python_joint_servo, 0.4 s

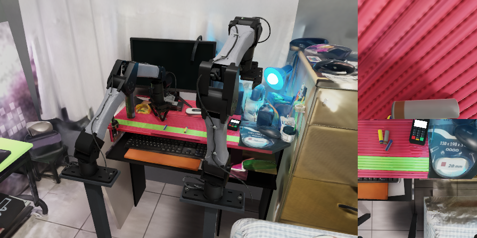R joints -13 77 98 -84 -6 -12, 276 -272 316, 46 1 -89, 1 -100 -1, 92. L joints -14 143 123 -68 1 29, 477 110 21, 4 -3 -100, -69 -73 0, 61. Camera -626 -267 669, 84 21 -50, 24 -97 0
right.servo_j([-0.230, 1.338, 1.708, -1.469, -0.102, -0.205])
right.gripper.move(0.092)
left.servo_j([-0.242, 2.492, 2.153, -1.180, 0.026, 0.507])
left.gripper.move(0.061)

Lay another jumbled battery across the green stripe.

left.servo_j([-0.244, 2.494, 2.156, -1.188, 0.023, 0.504])
left.gripper.move(0.038)
